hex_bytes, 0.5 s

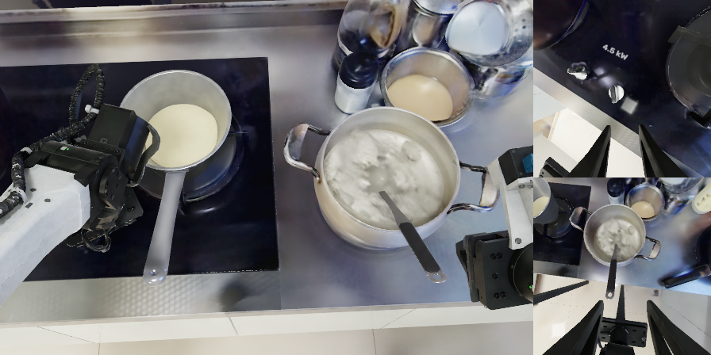R 244 555 148, -8 87 48, 99 0 16, 56. L -247 715 233, -33 93 15, 84 22 50, 36. Camera 820, 0 92 38, 100 0 0

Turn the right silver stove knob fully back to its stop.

8008008008008008006557B57A78EA8598007B2A07
